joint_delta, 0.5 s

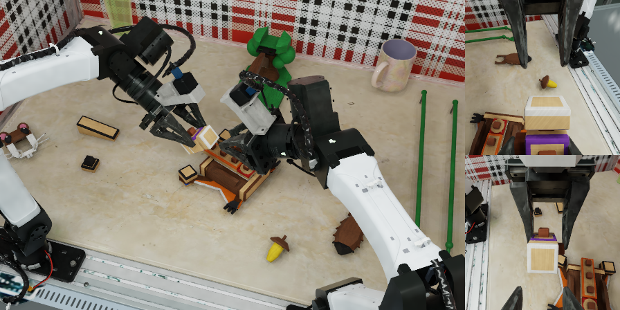R joints 35 58 54 -31 -37 -21, 187 -52 262, 20 86 -46, 97 -23 -2, 34. L joints -30 86 75 -53 56 60, 210 21 231, -21 -83 -52, -97 25 0, 42. Camera -397 -216 952, 62 17 -77, 27 -96 0

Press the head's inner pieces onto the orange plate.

R535511562423582815467 L500500500500500500458
